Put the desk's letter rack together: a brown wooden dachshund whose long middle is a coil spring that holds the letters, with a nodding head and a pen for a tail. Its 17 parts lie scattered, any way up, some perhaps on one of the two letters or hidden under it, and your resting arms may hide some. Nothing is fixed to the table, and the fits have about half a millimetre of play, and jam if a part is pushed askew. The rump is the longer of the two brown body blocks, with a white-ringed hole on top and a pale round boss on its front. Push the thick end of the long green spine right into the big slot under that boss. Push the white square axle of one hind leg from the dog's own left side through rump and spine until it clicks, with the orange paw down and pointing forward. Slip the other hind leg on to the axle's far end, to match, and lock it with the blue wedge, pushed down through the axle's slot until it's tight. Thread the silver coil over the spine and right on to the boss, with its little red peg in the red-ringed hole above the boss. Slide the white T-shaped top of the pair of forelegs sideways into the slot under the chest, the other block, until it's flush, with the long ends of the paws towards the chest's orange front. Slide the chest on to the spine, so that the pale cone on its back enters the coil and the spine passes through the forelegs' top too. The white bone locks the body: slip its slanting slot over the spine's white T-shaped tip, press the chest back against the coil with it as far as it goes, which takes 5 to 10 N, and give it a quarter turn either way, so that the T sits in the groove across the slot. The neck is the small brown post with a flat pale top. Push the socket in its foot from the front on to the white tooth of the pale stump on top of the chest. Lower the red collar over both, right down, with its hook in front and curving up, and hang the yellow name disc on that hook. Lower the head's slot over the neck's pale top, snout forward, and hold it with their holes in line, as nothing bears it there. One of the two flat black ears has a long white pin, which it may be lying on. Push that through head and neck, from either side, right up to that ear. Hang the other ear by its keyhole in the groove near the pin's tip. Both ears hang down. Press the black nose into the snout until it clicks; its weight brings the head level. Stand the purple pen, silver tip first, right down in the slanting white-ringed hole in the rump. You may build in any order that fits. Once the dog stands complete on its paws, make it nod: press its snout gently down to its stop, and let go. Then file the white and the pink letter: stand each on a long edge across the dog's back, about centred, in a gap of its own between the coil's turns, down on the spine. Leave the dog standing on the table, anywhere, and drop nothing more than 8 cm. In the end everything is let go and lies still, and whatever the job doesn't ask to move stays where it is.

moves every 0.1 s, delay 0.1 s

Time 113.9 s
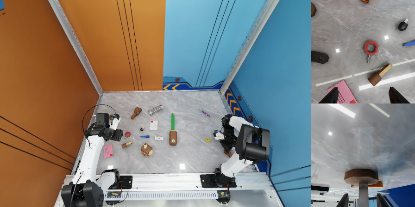C552 R620716320526586457586500552039 L437689340510590541597501475068

R500506499
R500505499
R500504499500500500461
R500503501500500500461
R500502500500500500484
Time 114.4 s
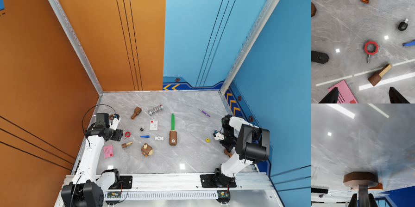C552 R620717320526586457585500552012 L437689340510590541597501475068

R500502500500500500489
R500502500500500500489
R500502500500500500489
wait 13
R500497500
R500492500
R496482505502500502490 L495495499499499500505
R491472510504500504490 L491490498498498500505
R475466527510500511490 L482480495496495499505
R459464540515500517490 L476474490494494498500
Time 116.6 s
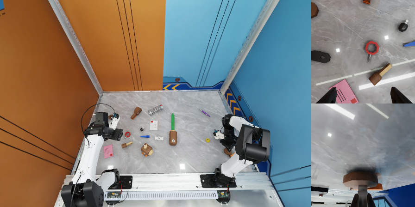C552 R620714323525589461586499552012 L434685341509591541598501478074

R442466547517499524490 L481485486490496490500
R431469546517499528490 L492499484485499482500
R426469544517499530490 L506517484483502474506
R424469544517499531490 L517523488485504469506
R423472545517497531490 L523522492489503467500
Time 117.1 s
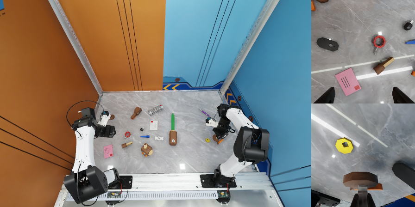C552 R601705341504598481581508558012 L427683339519593530598485487079

R422474548517496531490 L525520495492502466500
R421480551517494531490 L526519497494500465500
R420483555518492530490 L527519496495498464500
R419486555518490530490 L527515498496496464500
R417485555519489530490 L527511501498493464500
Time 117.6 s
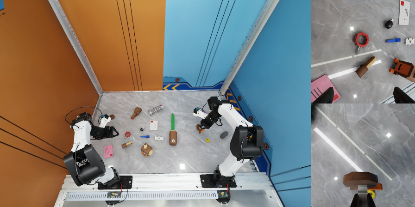C552 R572701359470596500568521570012 L432693339554581522584446493080

R415483552520488530490 L526506505500491464500
R414482550520487530490 L526503507502488465500
R411481545520485530490 L529498510505487467500
R410480543521484530490 L533494512507486469500
R408481535521482530490 L537489511507488472500
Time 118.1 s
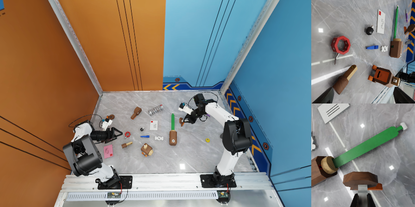C552 R543702372444582508547524585012 L440698341576557531560420502080

R407479529520480531490 L540484510508490475500
R407478521520479531490 L535483509508493480500
R407477515520478532490 L528487508507495484500
R409476504520476532490 L520494509504496488500
R411475495519475532490 L517500508502497491500
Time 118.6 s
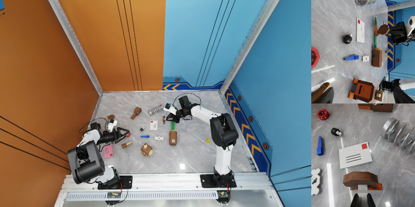C552 R511705376421561505518516597012 L452697344582541540545411499080

R415475484518473532490 L515501507501498493500
R418475476518472532490 L514500507501498494500
R425475467517471532490 L513499506501499494500
R430476460517470531490 L513499504502499495500
R443476460515472528490 L512498503502499495500
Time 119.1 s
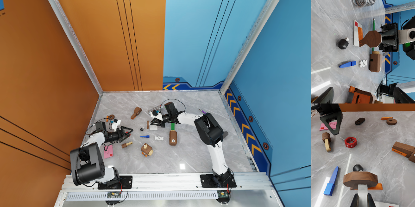C552 R485706366409539488488503599012 L457699347583539541542409500080

R454477461513475526490 L511498501501499495500
R468476471511480521490 L508497500501499496500
R477476480509485517490 L506497499501500496500
R486478489506489513490 L504498497501500497500
R490481495504492510490 L503499496
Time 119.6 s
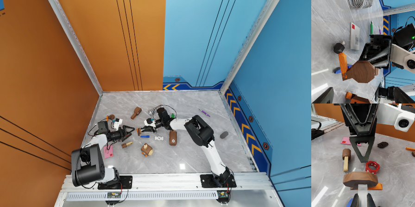C552 R472706353407522470467488594012 L459698349583537542541409500080

R492484497503494507490 L503500495
R493486497502495506490 L503500494
R493487497502495505490 L503499494
R493487497502495505490 L503497496
R494489497501496504490 L502497498
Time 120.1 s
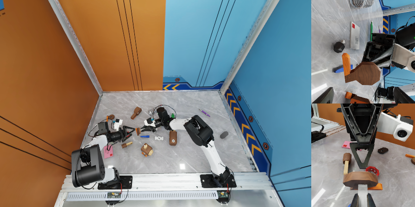C552 R471703353407518467465484592012 L460699348583536542540408500080

R496494497500497502490 L501499499
R498499498
hold
hold
hold
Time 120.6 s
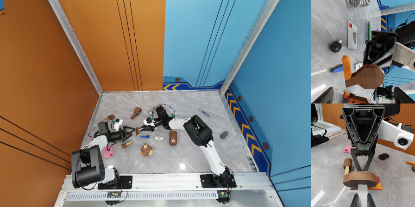C552 R470701352408515464462482591012 L460698348584534542538408499080

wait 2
L504501502
L508502503500499501500
L511504506
L511504509
L508503513502497502500
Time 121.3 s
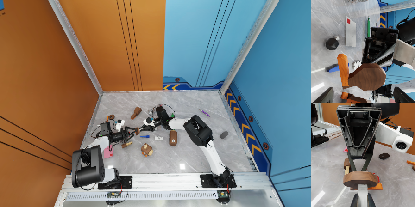C552 R470701352408516464462483591012 L464699347586533540537407499080

L507504514502496502500
L505505513501496502500
L504506513500496503500
L502505513500496503500
L501505511500496503500
